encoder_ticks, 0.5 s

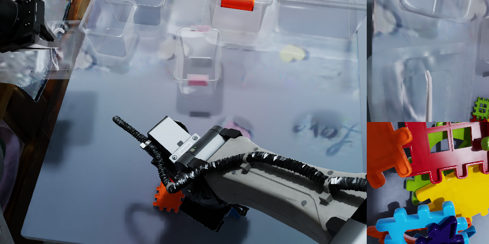R joints 47 104 64 -49 10 -11, 236 -20 27, 14 -11 -98, 83 -52 18, 51. L joints 14 129 131 -84 26 10, 463 266 174, 22 -40 -89, -2 -91 41, 5. Camera 22 6 726, 46 5 -88, 3 -100 -4
2588,3233,2777,1492,2167,1927,51,2206,3515,3536,1091,2347,2163,5

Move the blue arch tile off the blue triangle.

2586,3206,2831,1411,2162,1925,47,2206,3515,3536,1091,2347,2163,0
